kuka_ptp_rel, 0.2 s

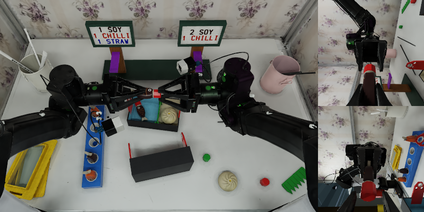R joints 19 99 51 41 -70 83, 318 -20 228, 0 100 -3, 2 -3 -100, 37. L joints -17 100 47 58 73 85, 322 40 229, 1 -100 1, -2 -1 -100, 18. Camera 8 -9 717, 49 0 -87, 0 -100 0

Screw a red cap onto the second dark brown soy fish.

R: PTP_REL {A1 -3.91, A2 -9.13, A3 -3.14, A4 -12.76, A5 3.16, A6 -9.98}
R: GRIP(38.0)
L: PTP_REL {A1 -0.98, A2 -2.94, A3 -2.73, A4 -5.70, A5 -7.11, A6 -11.02}
L: GRIP(12.1)
